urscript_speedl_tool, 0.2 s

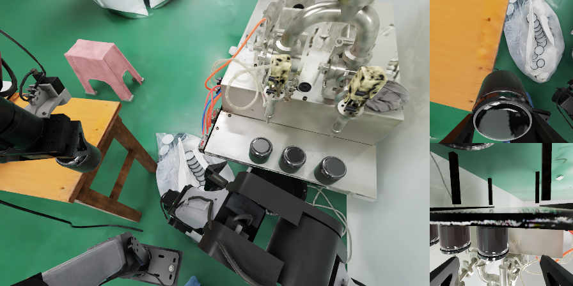R 21 553 205, 56 34 76, -80 -3 60, 91. L -319 333 183, -7 98 16, 100 6 6, 62. Camera 582, -7 87 49, 100 8 0

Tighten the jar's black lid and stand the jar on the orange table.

speedl(in_tool([-0.007, -0.002, 0.013, 0.05, 0.02, 0.01]), a=5) # right
rq_move(0) # right
speedl(in_tool([-0.001, -0.137, 0.013, 0.04, -0.10, -0.20]), a=5) # left
rq_move(127) # left
